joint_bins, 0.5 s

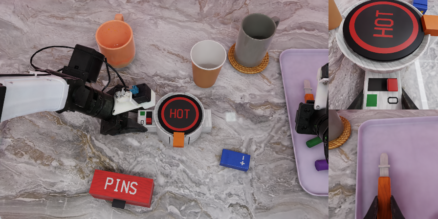R joints 2 84 25 13 6 3, 337 -317 42, 69 -9 -72, -10 -99 3, 17. L joints -18 113 58 -16 45 63, 317 74 24, -1 -74 -67, -100 0 1, 44. Camera -5 1 723, 45 2 -89, 1 -100 -2

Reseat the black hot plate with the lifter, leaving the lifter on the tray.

118 137 130 137 122 122 0 128 128 128 128 128 128 0
